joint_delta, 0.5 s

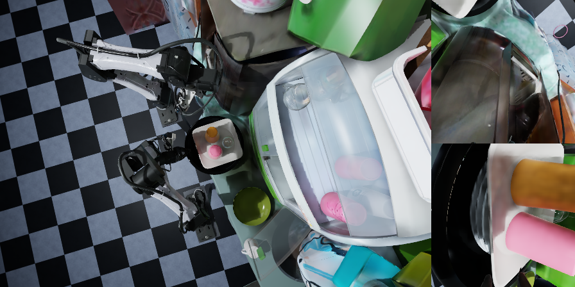R joints 111 143 63 -31 46 30, 15 30 152, 75 3 -66, 66 0 75, 17. L joints -28 61 61 -84 -13 111, 164 218 463, 22 16 -96, -66 75 -3, 20. Camera 130 -69 1233, 3 9 -100, 95 -32 0

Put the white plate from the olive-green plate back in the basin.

R500497500498491500499 L500500500500500500501
